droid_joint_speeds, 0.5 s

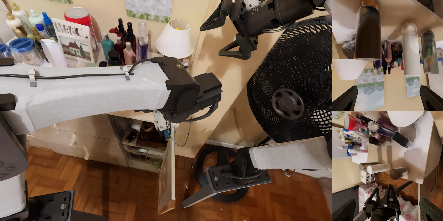R joints 2 73 91 -73 -31 33, 280 -212 320, 46 53 -72, -19 -73 -66, 91. L joints -74 117 102 -69 -55 99, 245 -47 183, 80 16 -58, -19 98 2, 91. Camera -82 5 557, 55 -18 -82, -18 -98 9

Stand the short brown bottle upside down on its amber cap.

[0.00, 0.00, 0.00, 0.00, 0.00, 0.00, 0.00, 0.00, 0.01, 0.01, 0.00, 0.00, 0.00, 0.01]
